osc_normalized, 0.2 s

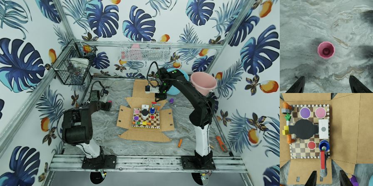R 375 -55 193, 3 29 -96, 100 -7 1, 37. L 391 327 72, 57 -15 -81, -26 -97 -1, 70. Camera -135 84 854, 64 -2 -76, 0 -100 3

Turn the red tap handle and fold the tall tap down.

[0.000, 0.000, -0.002, 0.000, 0.000, 0.000, 0.22, 0.017, 0.016, -0.029, -0.011, -0.010, 0.003, -0.52]
